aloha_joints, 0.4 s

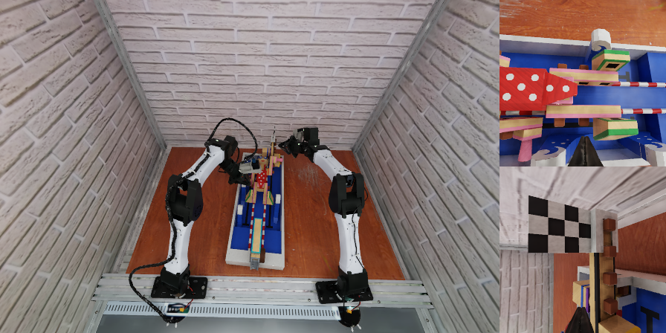R joints 5 139 121 -15 -36 50, 621 -100 155, 56 70 -45, -3 -52 -85, 0. L joints -19 126 116 -76 40 71, 384 60 148, -16 -62 -77, -99 8 15, 0. Camera -118 50 890, 63 1 -78, 2 -100 1
[-0.333, 2.195, 2.023, -1.318, 0.694, 1.240, 0.00, 0.093, 2.431, 2.109, -0.267, -0.633, 0.871, 0.00]

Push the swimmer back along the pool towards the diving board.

[-0.359, 2.200, 1.977, -1.243, 0.666, 1.198, 0.00, 0.093, 2.431, 2.109, -0.267, -0.633, 0.871, 0.00]
